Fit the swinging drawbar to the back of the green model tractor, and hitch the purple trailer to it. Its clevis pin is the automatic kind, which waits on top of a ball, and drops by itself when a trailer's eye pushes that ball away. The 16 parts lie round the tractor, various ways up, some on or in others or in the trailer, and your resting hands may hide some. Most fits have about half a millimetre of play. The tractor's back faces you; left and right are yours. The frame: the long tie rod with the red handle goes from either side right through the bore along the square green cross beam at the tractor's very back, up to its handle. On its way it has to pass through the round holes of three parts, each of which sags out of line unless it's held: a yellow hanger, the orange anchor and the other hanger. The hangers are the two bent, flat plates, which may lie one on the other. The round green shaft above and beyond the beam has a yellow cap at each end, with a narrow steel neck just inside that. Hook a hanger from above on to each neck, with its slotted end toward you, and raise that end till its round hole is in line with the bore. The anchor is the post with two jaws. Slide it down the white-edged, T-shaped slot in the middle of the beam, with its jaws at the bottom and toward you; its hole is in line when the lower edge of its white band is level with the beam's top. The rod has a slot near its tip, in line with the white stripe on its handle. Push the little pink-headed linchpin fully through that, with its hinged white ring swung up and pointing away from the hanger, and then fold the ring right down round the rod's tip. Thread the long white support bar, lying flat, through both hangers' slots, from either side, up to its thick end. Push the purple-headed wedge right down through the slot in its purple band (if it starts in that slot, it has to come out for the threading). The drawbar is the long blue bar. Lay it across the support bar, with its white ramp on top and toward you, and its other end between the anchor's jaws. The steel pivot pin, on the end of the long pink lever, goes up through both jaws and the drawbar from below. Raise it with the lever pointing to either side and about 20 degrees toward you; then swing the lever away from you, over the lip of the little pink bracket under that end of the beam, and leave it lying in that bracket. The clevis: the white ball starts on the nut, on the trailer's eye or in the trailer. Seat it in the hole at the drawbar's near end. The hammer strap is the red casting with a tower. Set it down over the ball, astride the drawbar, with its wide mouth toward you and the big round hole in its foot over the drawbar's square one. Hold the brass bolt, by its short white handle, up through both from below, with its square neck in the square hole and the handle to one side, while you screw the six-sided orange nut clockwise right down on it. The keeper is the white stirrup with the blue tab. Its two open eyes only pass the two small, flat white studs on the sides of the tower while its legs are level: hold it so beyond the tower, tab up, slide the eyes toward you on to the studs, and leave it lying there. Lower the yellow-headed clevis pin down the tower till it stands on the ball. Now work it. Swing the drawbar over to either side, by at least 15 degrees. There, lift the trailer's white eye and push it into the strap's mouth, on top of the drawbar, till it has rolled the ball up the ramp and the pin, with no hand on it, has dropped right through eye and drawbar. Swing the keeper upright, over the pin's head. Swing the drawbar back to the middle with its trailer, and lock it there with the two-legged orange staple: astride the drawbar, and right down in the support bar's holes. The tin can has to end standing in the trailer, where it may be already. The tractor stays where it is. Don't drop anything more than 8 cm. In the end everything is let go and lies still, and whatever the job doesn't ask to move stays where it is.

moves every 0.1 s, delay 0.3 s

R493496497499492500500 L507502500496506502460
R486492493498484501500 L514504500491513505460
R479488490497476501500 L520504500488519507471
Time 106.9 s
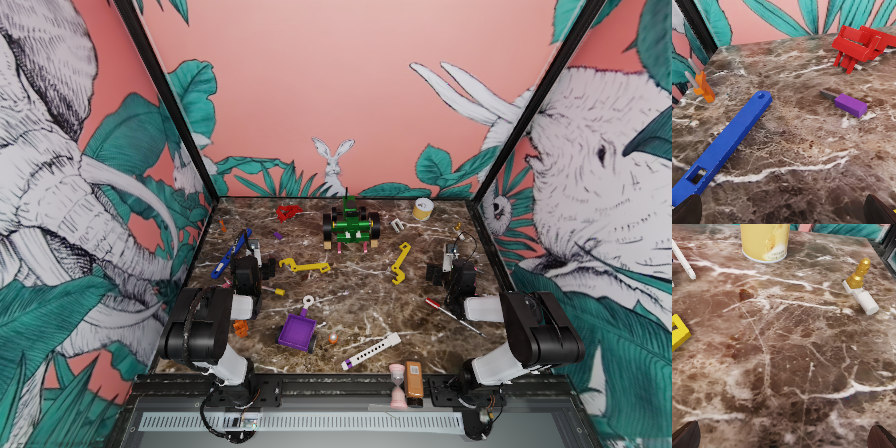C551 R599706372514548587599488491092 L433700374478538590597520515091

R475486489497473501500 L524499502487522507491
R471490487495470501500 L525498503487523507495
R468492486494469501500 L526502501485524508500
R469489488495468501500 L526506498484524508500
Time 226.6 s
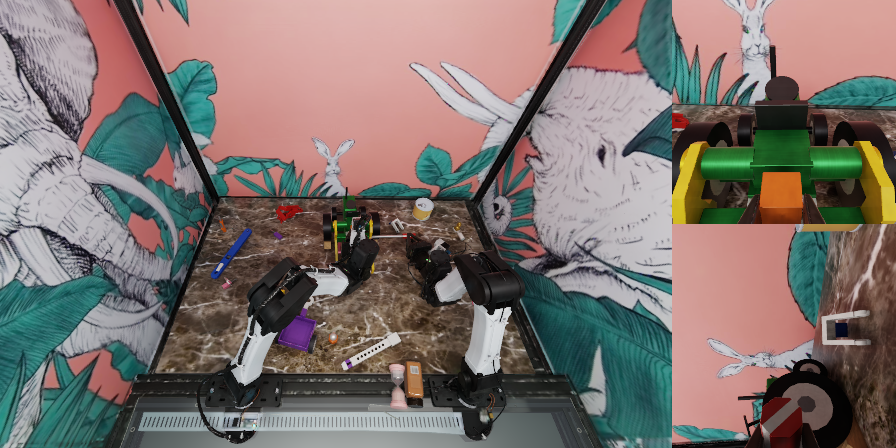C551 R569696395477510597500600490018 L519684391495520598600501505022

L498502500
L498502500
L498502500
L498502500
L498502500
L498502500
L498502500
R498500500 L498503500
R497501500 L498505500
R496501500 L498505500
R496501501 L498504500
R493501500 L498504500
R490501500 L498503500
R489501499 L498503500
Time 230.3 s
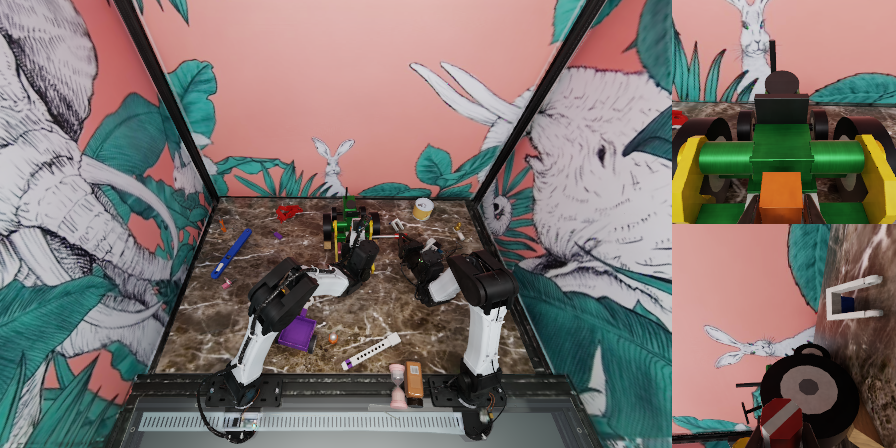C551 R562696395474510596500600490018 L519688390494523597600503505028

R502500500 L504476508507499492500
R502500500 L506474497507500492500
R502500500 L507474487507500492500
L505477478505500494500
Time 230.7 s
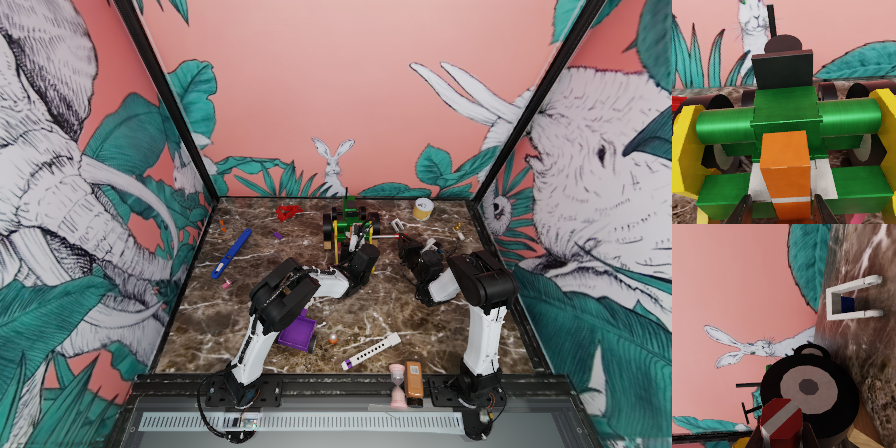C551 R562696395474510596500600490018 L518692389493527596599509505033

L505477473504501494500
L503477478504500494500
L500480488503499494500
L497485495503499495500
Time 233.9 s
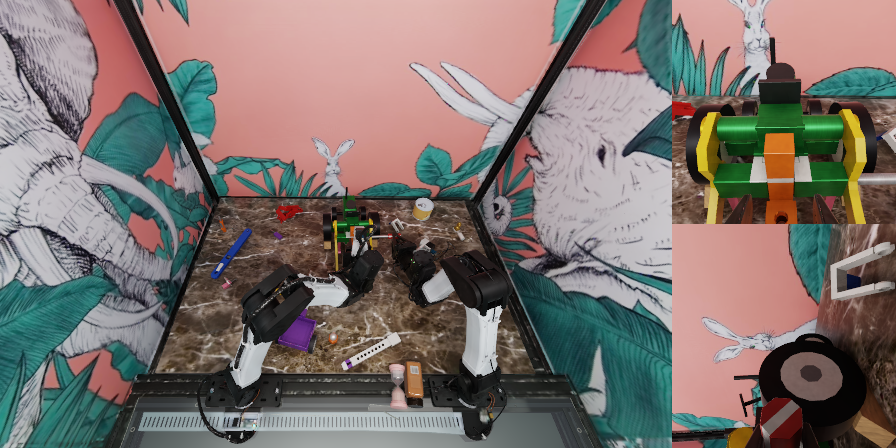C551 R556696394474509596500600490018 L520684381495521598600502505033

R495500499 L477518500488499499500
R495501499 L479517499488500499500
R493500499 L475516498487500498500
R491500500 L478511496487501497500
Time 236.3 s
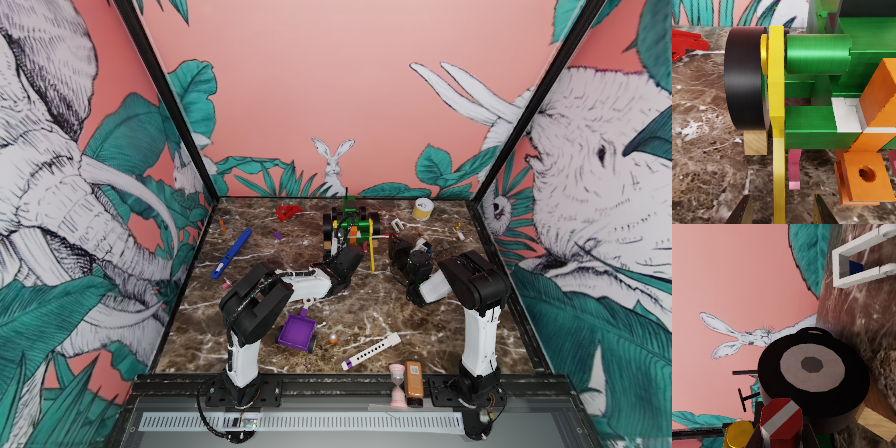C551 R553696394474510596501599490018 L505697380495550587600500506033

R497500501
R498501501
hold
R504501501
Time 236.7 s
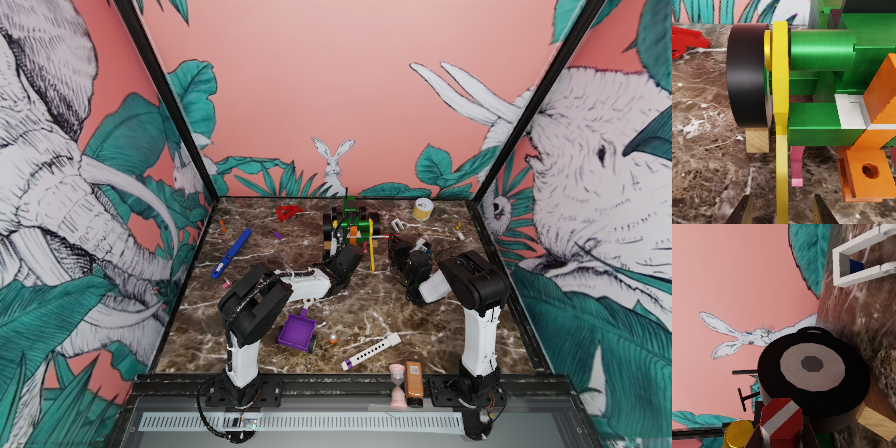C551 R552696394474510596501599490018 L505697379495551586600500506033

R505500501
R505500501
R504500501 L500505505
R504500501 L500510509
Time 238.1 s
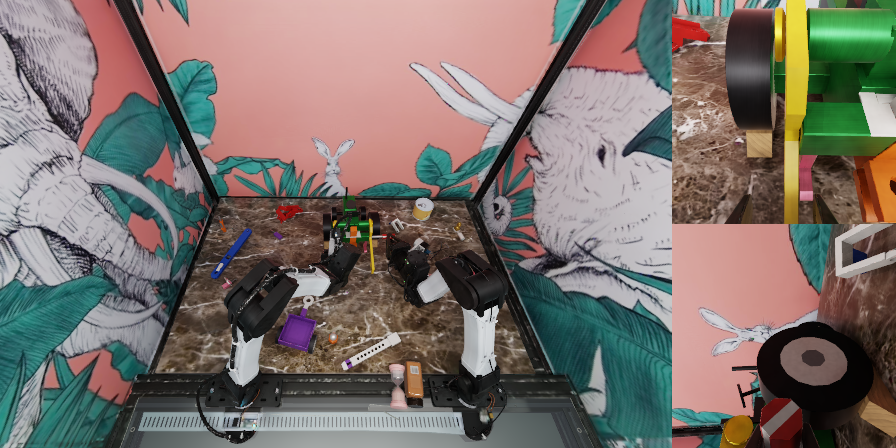C551 R551696394473509596500600490018 L503702383494551586600499507033

R502500500 L507502507
R502500500 L506502507
L506502507
L505502505
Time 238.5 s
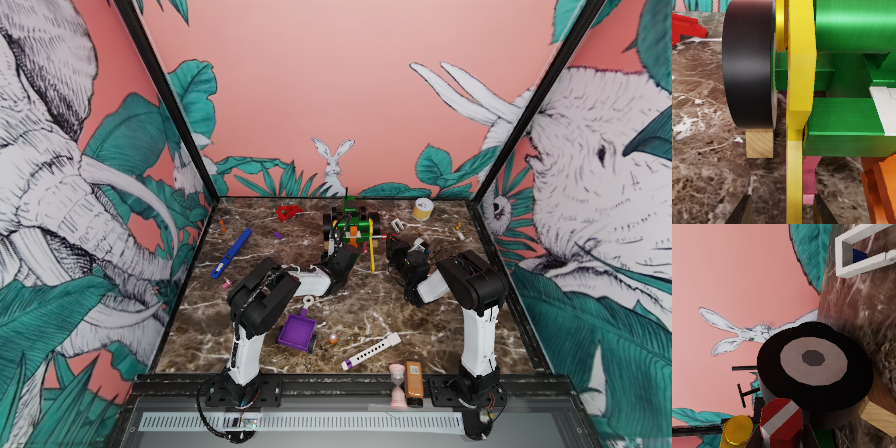C551 R551696394473509596500600490018 L503704383494551586600500507033

L502502503
L501501501
hold
hold
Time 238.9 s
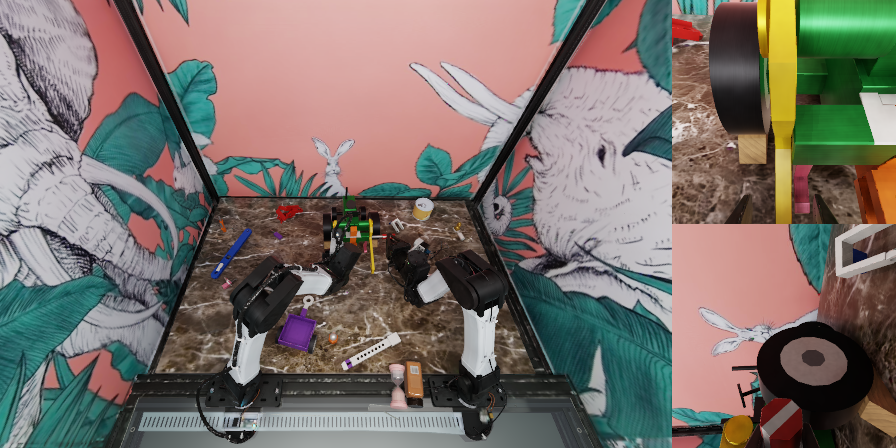C551 R551696394473509596500600490018 L504704385495551586600500506033

hold
L500501500500499500467
L500501500500499500467
L500500500500499500488
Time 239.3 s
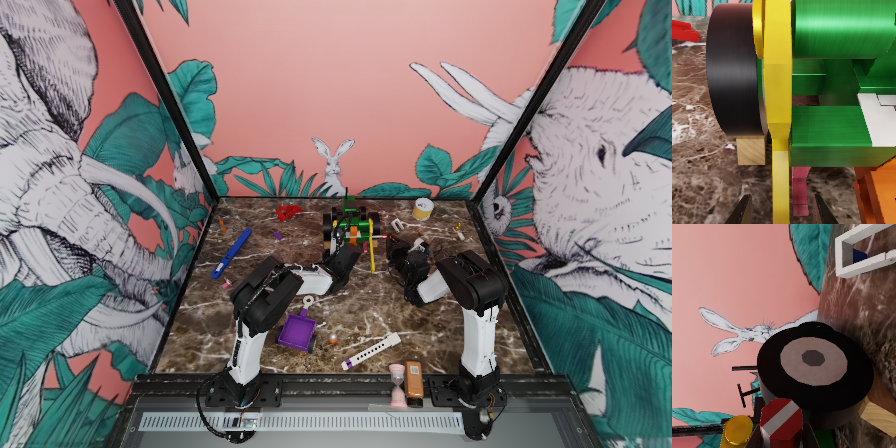C551 R551696394473509596500600490018 L504704385495550586600500506033

L501500500500499500494
L501500500500499500494
L501500500500500500494
L500500500
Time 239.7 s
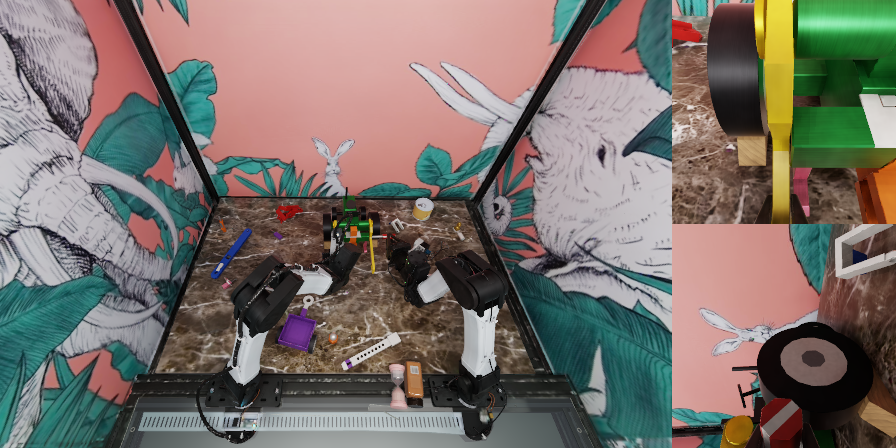C551 R551696394473509596500600490018 L504705385495550586600500506007

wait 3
L501497496492500499494
L501492492485501499494
L500489489478501499494
L500485485475503497494
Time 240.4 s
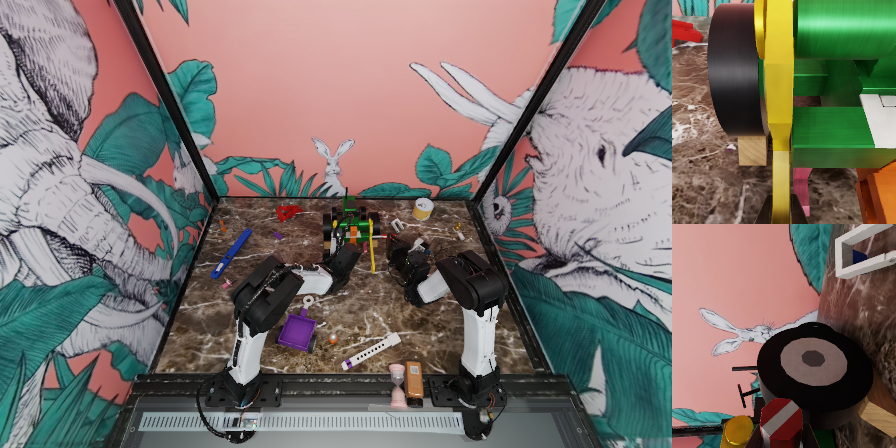C551 R551696394473509596500600490018 L504704385494550586600501507008

L500487487480503496494
L500489490488503496494
L500492493494502497494
L500493495497502497494
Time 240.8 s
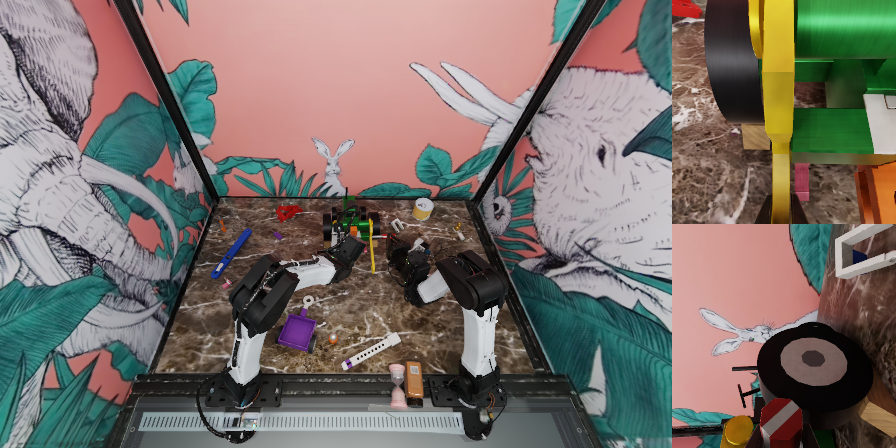C551 R551696394473509596500600490018 L504703383492565576600503508008

L499493496498502498494
L500493496498502498494
L500494496
L500495497
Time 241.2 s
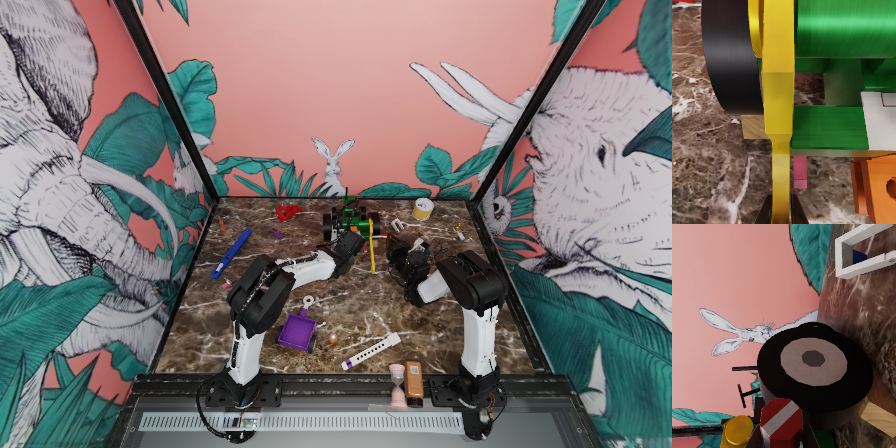C551 R551696394473509596500600490018 L504702382493569572600502507008

L500496497
L499496498
L499496499
L497496500
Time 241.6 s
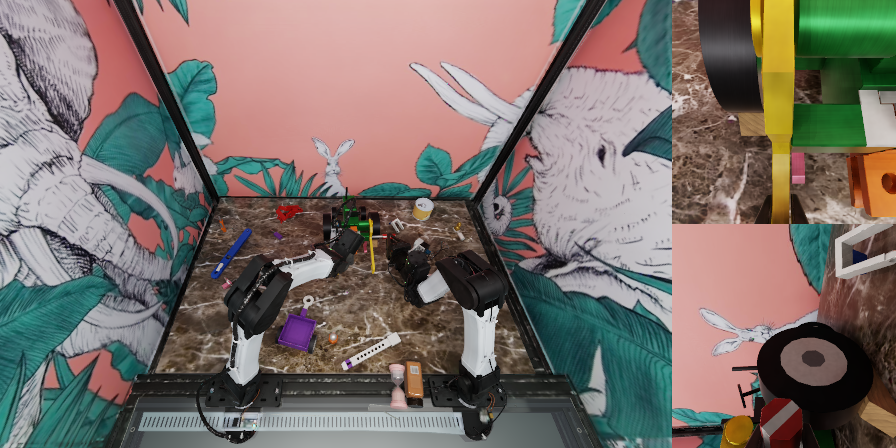C551 R551696394473509596500600490018 L505702382496571570600500506008

L497497500
L498497500
L498499500
L498500500
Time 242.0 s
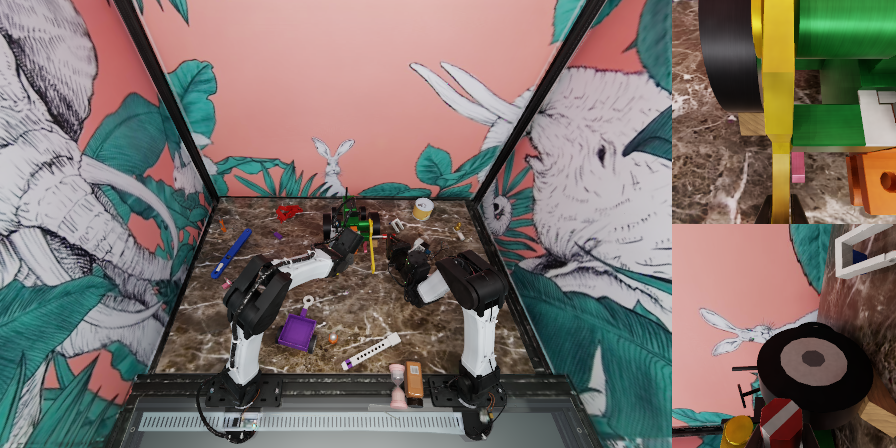C551 R551696394473509596500600490018 L504701382497572570600499505008

L498501500
L498502500
L498502500
L498502500
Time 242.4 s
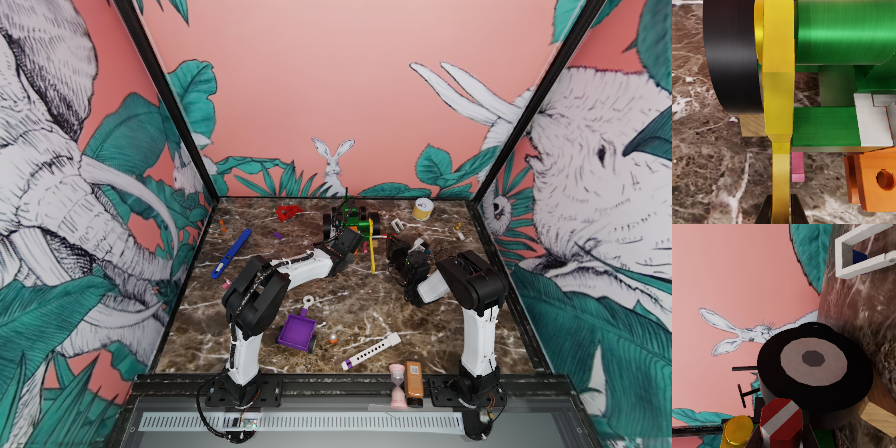C551 R551696394473509596500600490018 L504700382497571570600499505008

L498502500
L498502500
L498502500
L499504499495499500494
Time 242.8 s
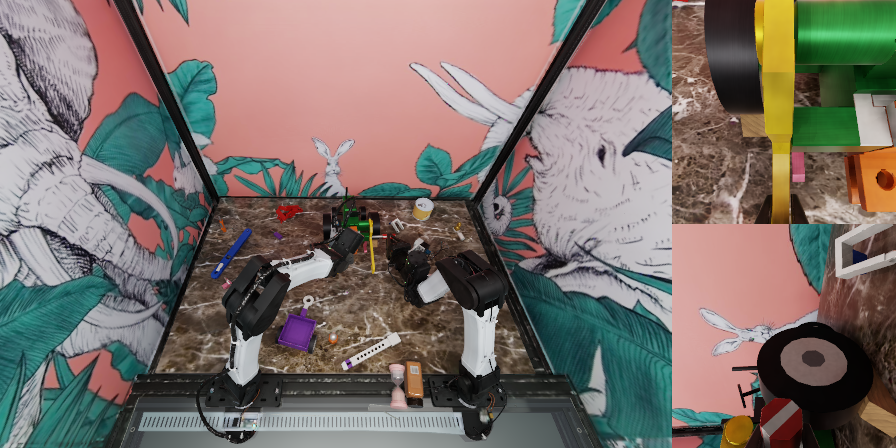C551 R551696394473509596500600490018 L504700382496571570600500505008

L500505499491500500494
L501505498491500500494
L503507498492500499494
L503510499494500498494
L503511500495500498494
L503511501496500498494
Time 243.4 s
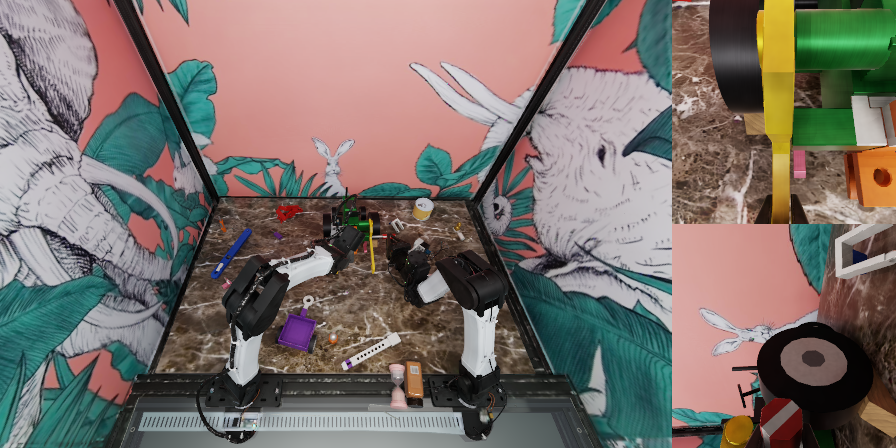C551 R551696394473509596500600490018 L504699381495573568600502506008

L503511501496500498494
L503510501496500498494
L503509500497501499494
L502506499
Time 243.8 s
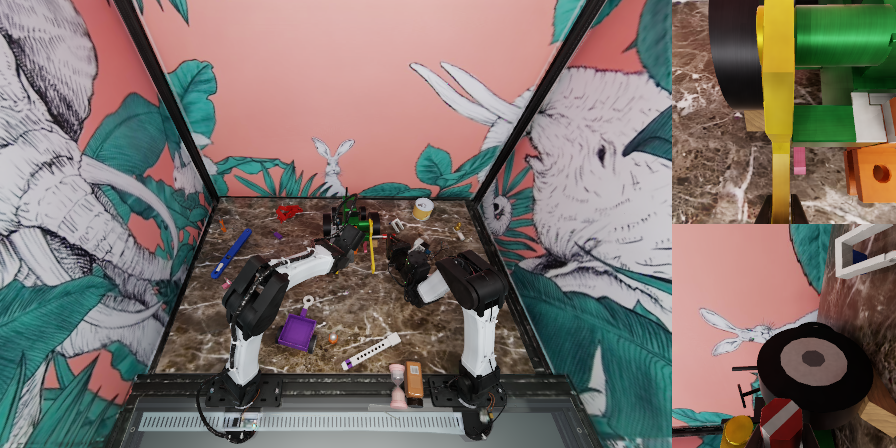C551 R551696394473509596500600490018 L504699381495574567600502506008

L502502500
L502502500
L502502500
L502501500
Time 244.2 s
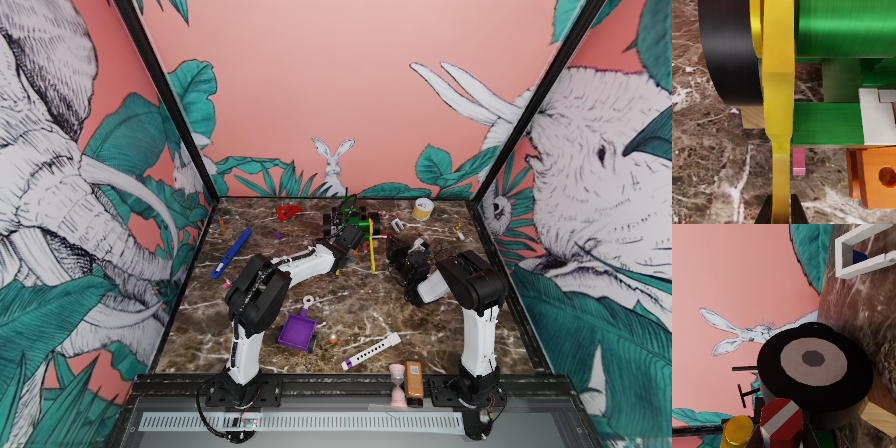C551 R551696394473509596500600490018 L505701381495576565600501506008

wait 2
R496500500
R493500500
R491501500
R488500500
R485500500
R482500500500501501490
R481500500
R479500500
R476500500500497501490
R475500500500496501490
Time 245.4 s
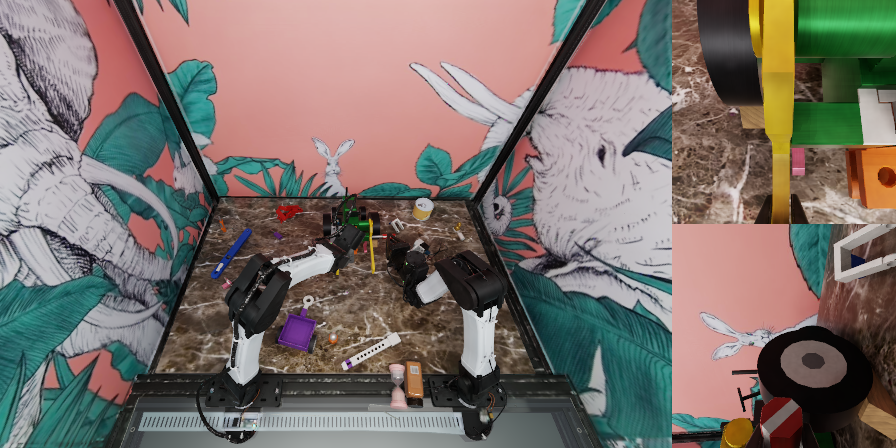C551 R551696394477509597501600490018 L505701381495576565600501506008

R475500500500495501490
R477500500500495501490
R478500500500494501490
R478500500500494501490
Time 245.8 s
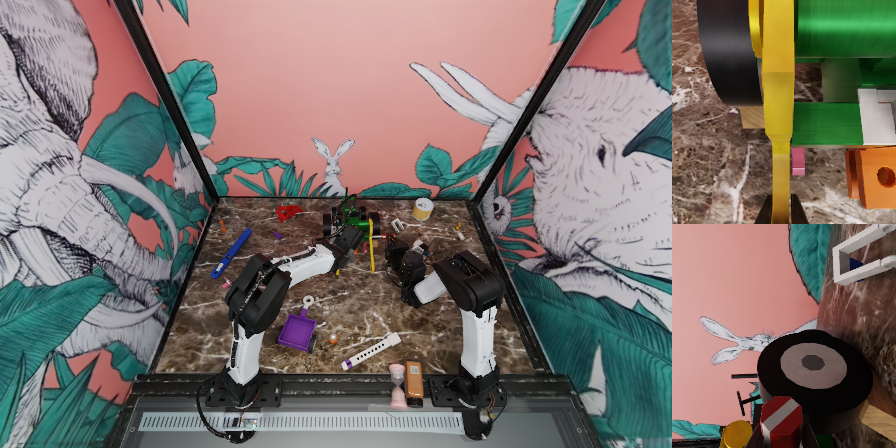C551 R551696394480510597501600490018 L505701381495576565600501506008

R478500500500494501490
R481500500500495501490
R489500500501496501490
R494500500500497501490
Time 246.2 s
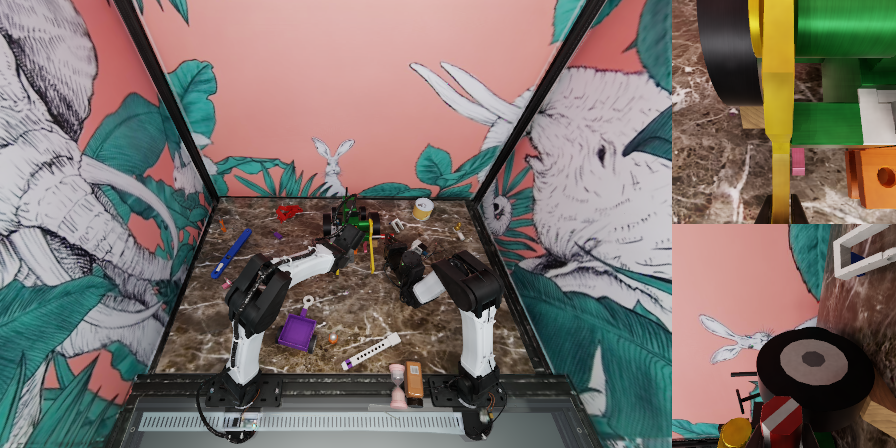C551 R549696394479510597501600490018 L505701381495576565600501506008

R496500500500497501490
R496500500
R496500500
R496500500
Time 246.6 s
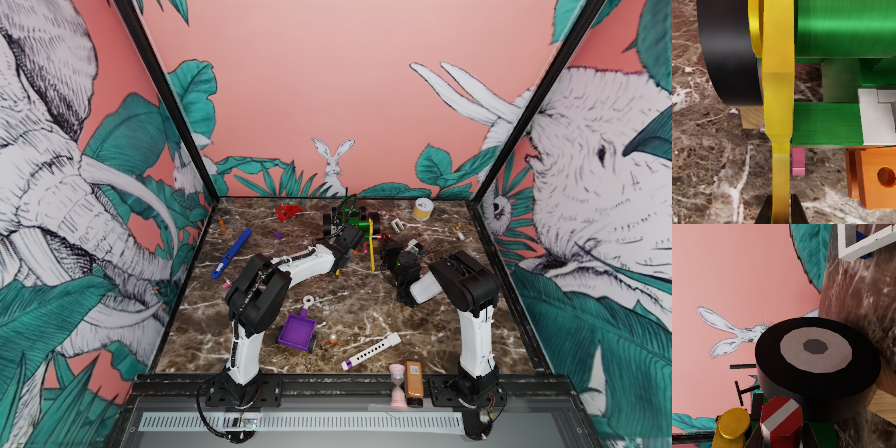C551 R546696394478509597500600490018 L505701381495576565600501506008

R496500500
R496500500
R496500500
R496500500
R496500500
R496500500
R496500500 L500501500500500499514
R495500500500497501490 L500501500500500499512
R495500499500496501490 L501493494500500499509
R494500499500496501490 L498479488
R494500499500496501490 L496477489502497500500
R494500499500496501490 L495471486503496500500
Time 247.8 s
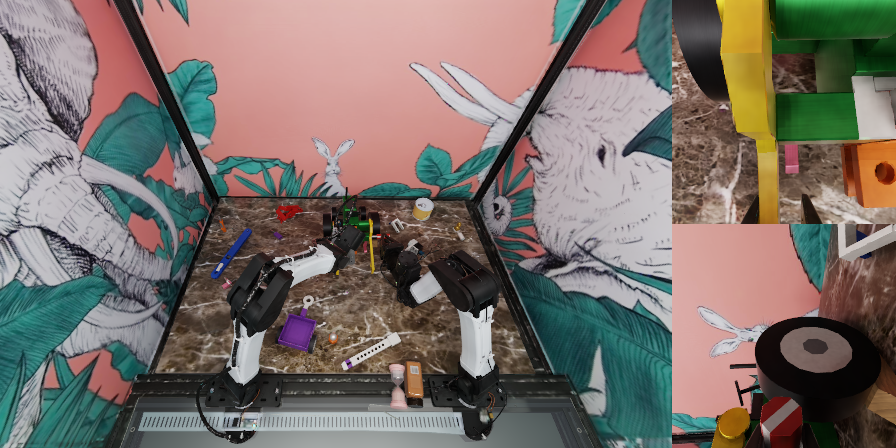C551 R546696394477509597500600490018 L506703380498577563600500503019

R493499499500496501490 L495467485503496499500
R493499499500496501490 L495464485504496498500
R493499499500496501490 L495466488505495498500
R490500499500496501490 L495471491505495498500
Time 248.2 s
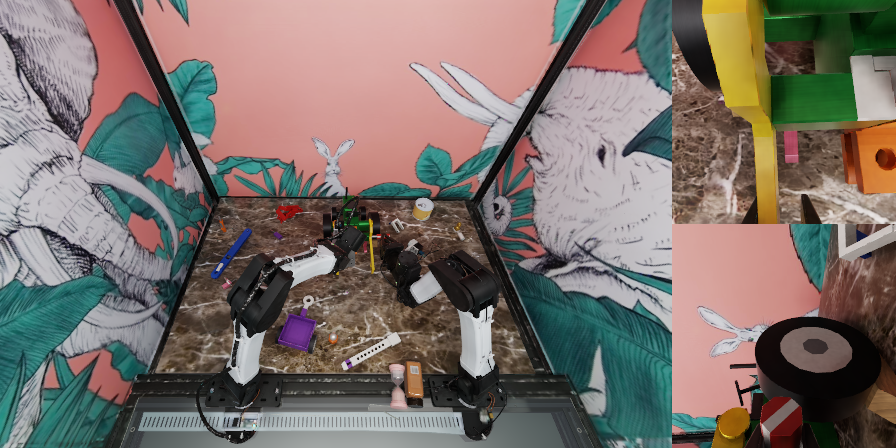C551 R546696394477509597500600490018 L506703378497579561600502502019

R487500499500496501490 L495477494504495498500
R485499499500496501490 L494478495504495498500
R483499499500497501490 L494478496505495498500
R480500499500497501490 L495478496505495498500
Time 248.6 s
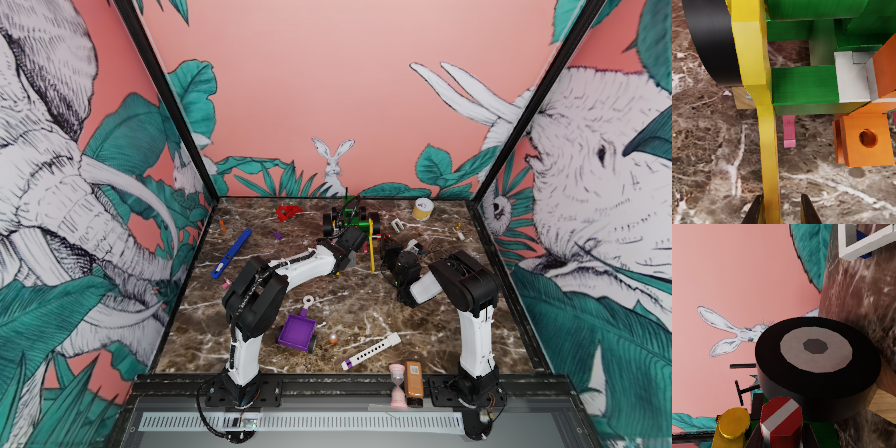C551 R546696394477509597500600491018 L506700376498579561600502502019

R478500499500497501490 L494480497505496499500
R482500499 L494488499503497500500
R492500500 L494499499501497501500
L495506499
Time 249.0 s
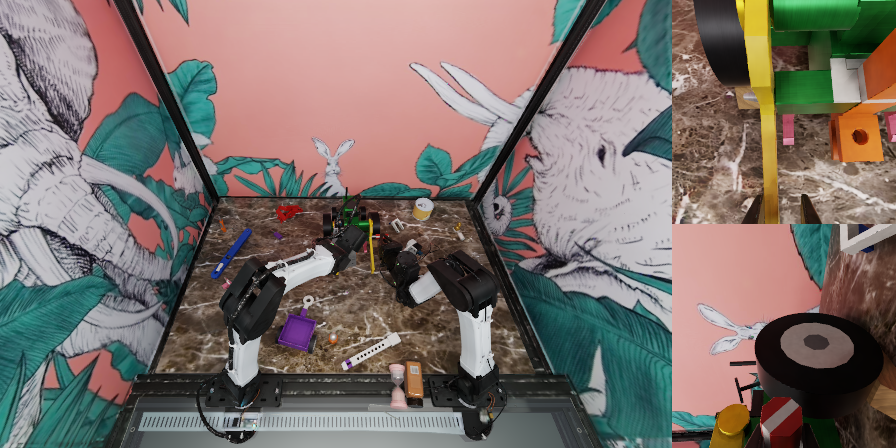C551 R544696394476509597500600491018 L507696375498578563600500503019

L496506499
L498505500
L499503500
L500503500
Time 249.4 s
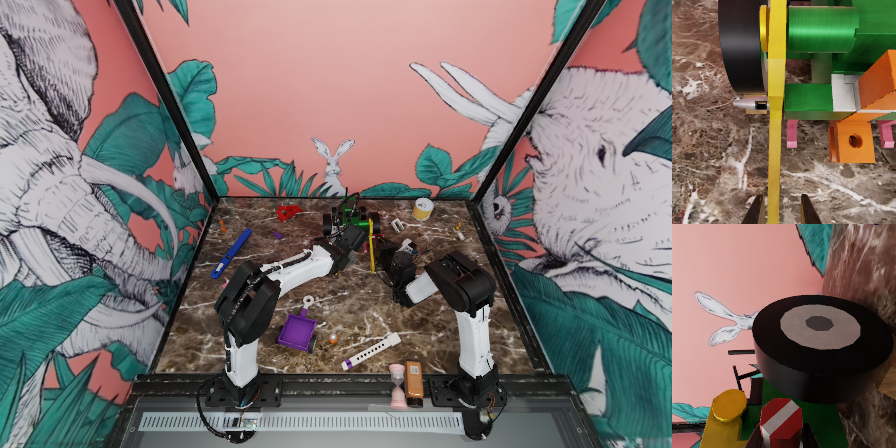C551 R541696393474509596500600491018 L505693375497576565600499506019

L500503501
L501502501
L501502501
L501502500
L501502501
L501502501
L501502501
L501502500
L501502500
hold
R500500500 L498507507
R501500500 L496510512
L497510512
R502500500 L497509512
R502500500 L499508511
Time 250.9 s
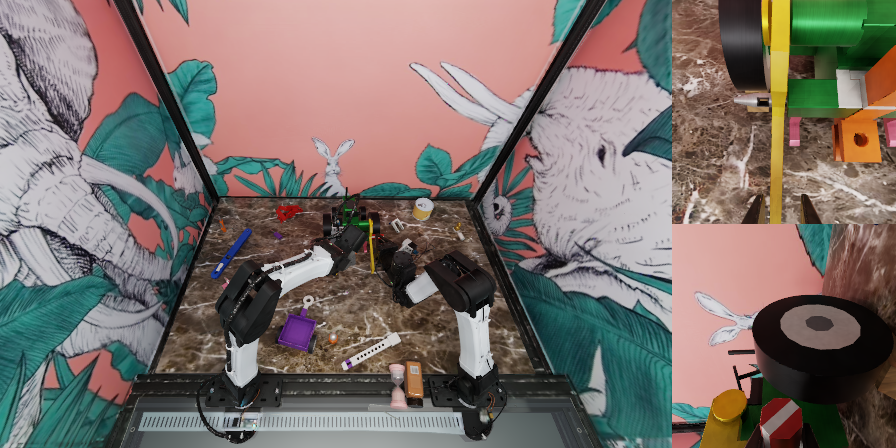C551 R541696393474509596500600491018 L505695375496576565600500506019

R503500500 L501508510
R503500500 L501507509
R503500500 L501504507
R503500500 L504500505
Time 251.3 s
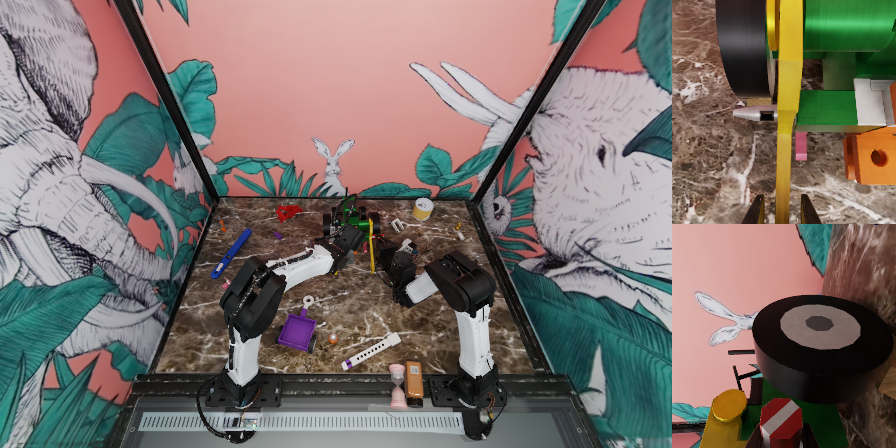C551 R541696393474509596500600491018 L504698378495576565600501507019

R503500500 L507499503
R503500500 L509498503
R503500500 L511497503
R503500500 L510494504
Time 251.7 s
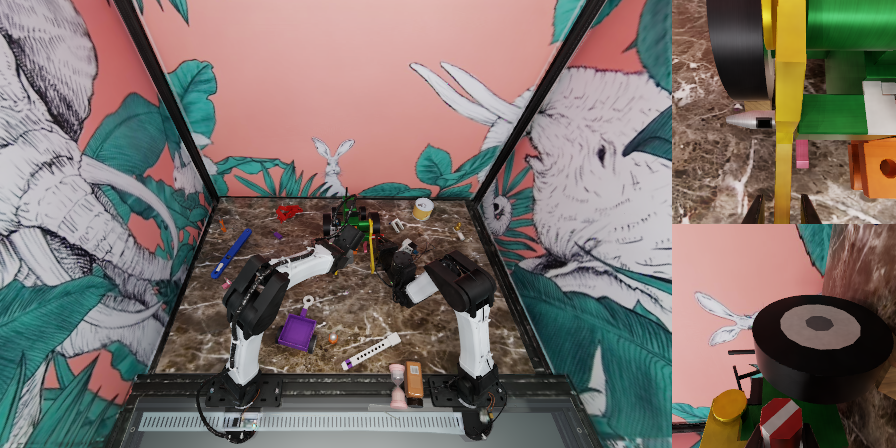C551 R541696393474509596500600491018 L504700380495576564600501507019

R503500500 L508492503
R503500500 L507492502
R503500500 L506493502
R503500500 L506493502
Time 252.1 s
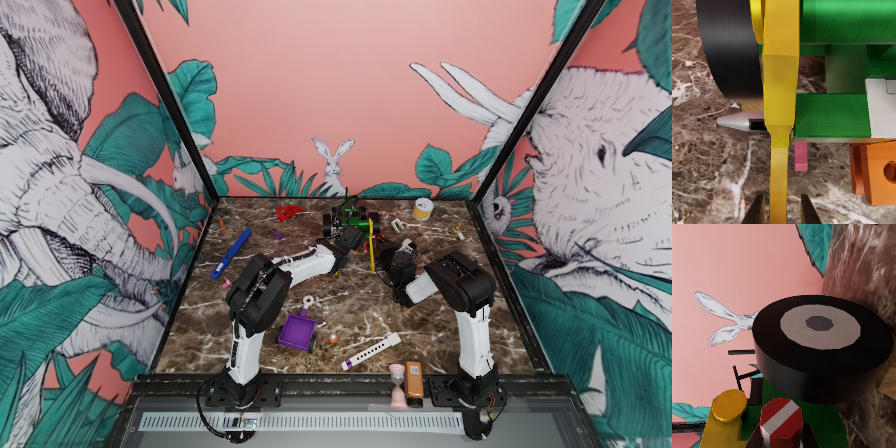C551 R541696393474509596500600491018 L504702380494577564600502507019

R503500500 L506493502
R503500500 L506494501
R503500500 L504497500
R503500500 L501499499
R503500500
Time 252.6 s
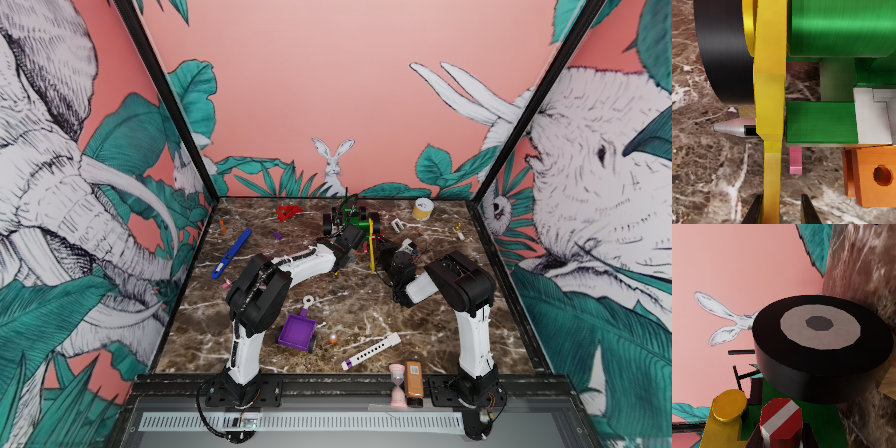C551 R541696393474509596500600491018 L505700381495576565600501506019

R503500500
R503500500
R503500500
R503500500
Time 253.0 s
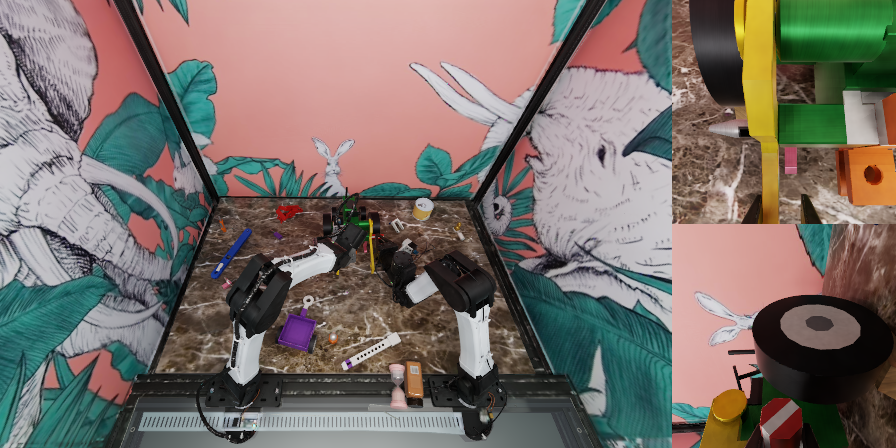C551 R541696393474509596500600491018 L506700381496576565600500506019

R503500500 L497493494
R503500500 L495486489
R503500500 L488479483499496498510
R503500500 L482472478499493496510
R503500500 L471475479498487492505
R503500500 L463485481496482489500
R503500500 L458496483494478488500
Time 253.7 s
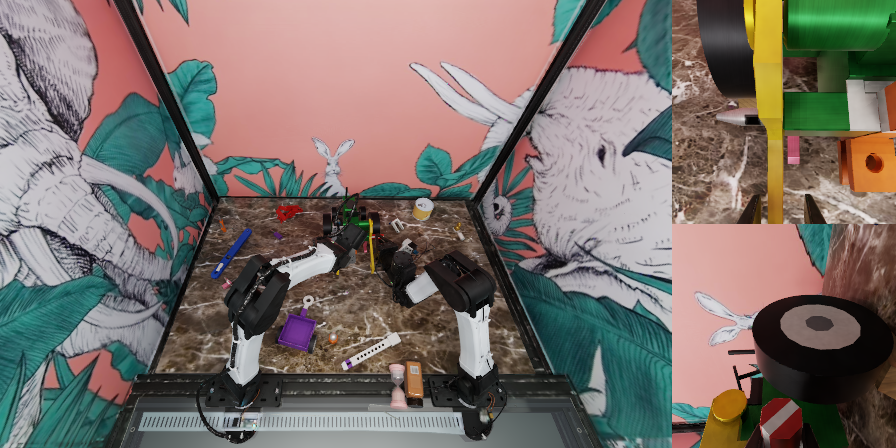C551 R541696393474509596500600491018 L505698378496577563600500508025

R503500500 L454502486493476487500
R503500500 L454502486493476486500
R503500500 L456500485494476485500
R503500500 L458499485495476485500
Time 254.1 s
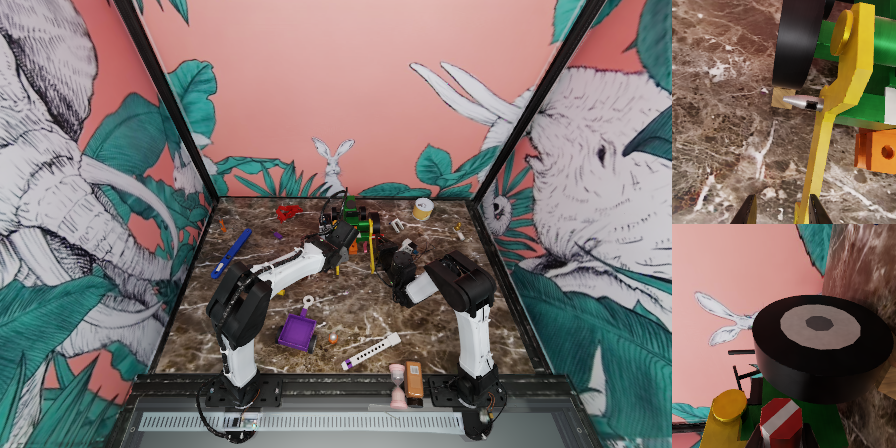C551 R541696393474509596500600491018 L497693374494580560597490523028

R503500500 L458499485495477485500
R503500500 L459501484494477485500
R503500500 L459502484494477485500
R503500500 L460503484494477485500
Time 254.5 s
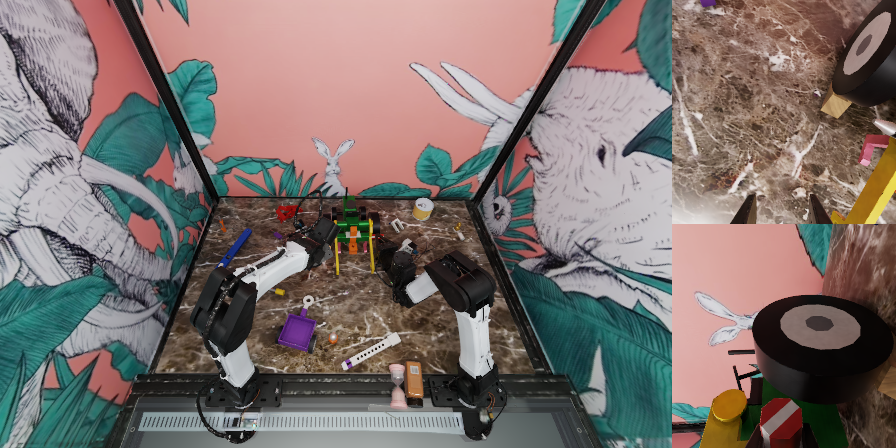C551 R541696393474509596500600491018 L484693371491584554586479547028

R503500500 L461504483494477485500
R503500500 L461505483494477485500
R503500500 L462505482494478485500
R503500500 L462506482494478485500
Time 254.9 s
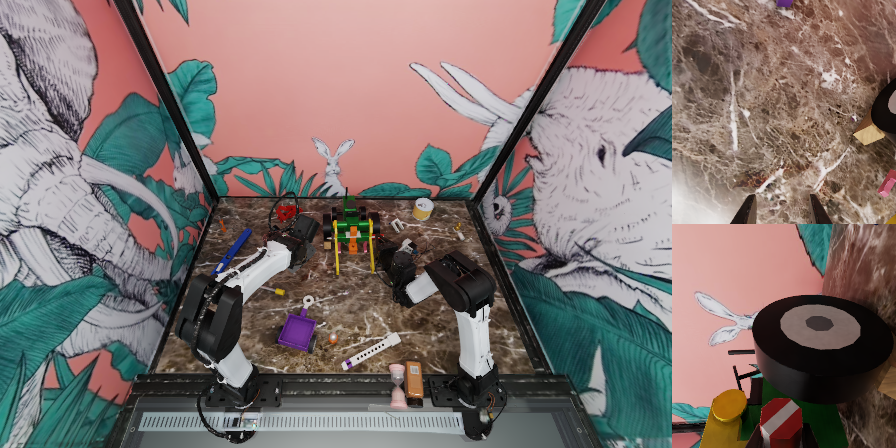C551 R541696393474509596500600491018 L472694368492588547568470567028

R503500500 L463506482493478485500
R503500500 L464506482493478485500
R503500500 L465507481493479485500
R503500500 L466508480493479485500
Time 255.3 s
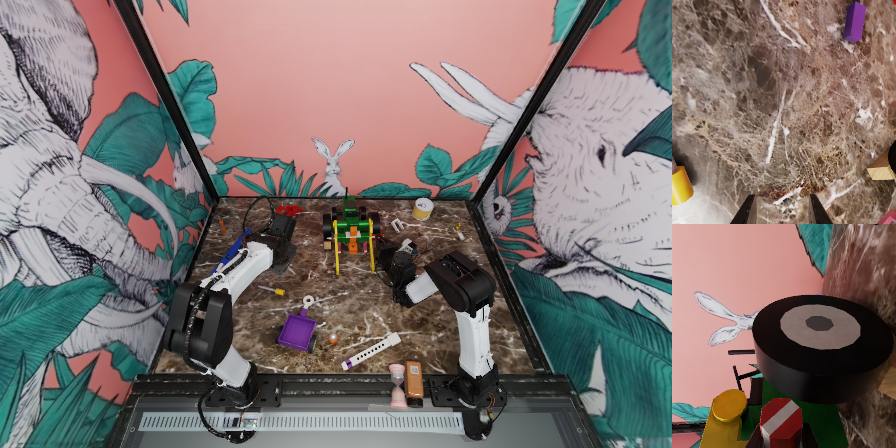C551 R541696393474509596500600491018 L459695366494591541545466583028

R503500500 L466508480494479485500
R503500500 L467508481494479485500
R503500500 L467508480494479485500
R503500500 L468508481494479485500
